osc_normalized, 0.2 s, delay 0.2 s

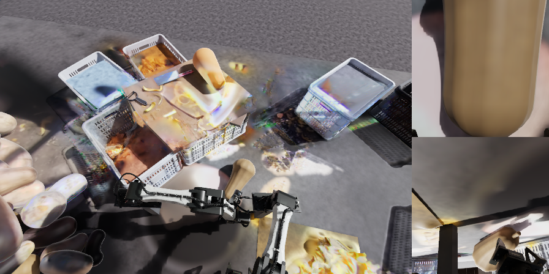R -266 -162 145, 60 -6 -80, 20 98 8, 93. L 64 -120 74, 64 -2 -77, -43 -84 -33, 94. Camera -193 -1 1268, 50 2 -87, 3 -100 0

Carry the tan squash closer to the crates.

[0.000, 0.000, 0.000, 0.000, 0.000, 0.000, -1.00, 0.031, -0.011, -0.052, -0.187, 0.048, -0.064, -1.00]
